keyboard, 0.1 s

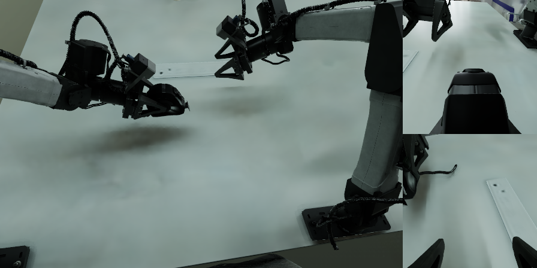R 84 447 553, -83 55 4, 5 0 100, 78. L -70 457 407, 94 33 10, 13 -6 -99, 45. Camera 566, 6 83 56, 100 -7 0

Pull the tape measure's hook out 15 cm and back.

R> d10 r5 e1 z4 L> d7 s11 x45
